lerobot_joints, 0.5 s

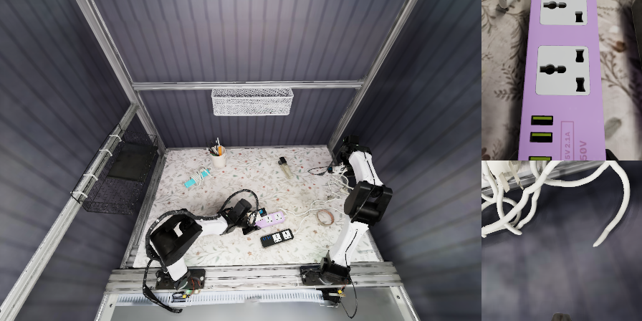R joints -19 121 110 -60 36 -103, 422 -548 166, 7 -63 -77, 97 -14 21, 0. L joints -49 101 43 8 18 20, 224 -32 26, 17 -66 -73, -97 -24 0, 49. Camera -86 49 912, 63 -1 -78, -2 -100 -1
{"right_j1.pos": -18.6, "right_j2.pos": 120.6, "right_j3.pos": 110.1, "right_j4.pos": -60.4, "right_j5.pos": 35.7, "right_j6.pos": -102.6, "right_grip.pos": 0, "left_j1.pos": -48.8, "left_j2.pos": 101.1, "left_j3.pos": 43.3, "left_j4.pos": 7.7, "left_j5.pos": 17.8, "left_j6.pos": 20.4, "left_grip.pos": 53}

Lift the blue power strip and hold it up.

{"right_j1.pos": -18.6, "right_j2.pos": 120.8, "right_j3.pos": 110.4, "right_j4.pos": -60.8, "right_j5.pos": 35.7, "right_j6.pos": -102.6, "right_grip.pos": 0, "left_j1.pos": -48.8, "left_j2.pos": 101.8, "left_j3.pos": 42.8, "left_j4.pos": 5.9, "left_j5.pos": 17.6, "left_j6.pos": 20.8, "left_grip.pos": 72}
